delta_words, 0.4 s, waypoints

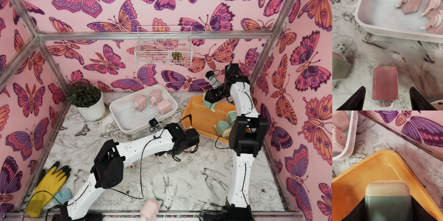R 227 714 687, -34 82 47, 83 2 56, 55. L -43 756 445, -41 72 56, 79 -3 61, 67. Camera 879, -1 77 64, 100 1 0

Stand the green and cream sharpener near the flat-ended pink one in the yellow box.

R right 2 up 4 away 1 tipaway 1 close 40 L left 8 near 4 tipnear 1 tipleft 3 close 1
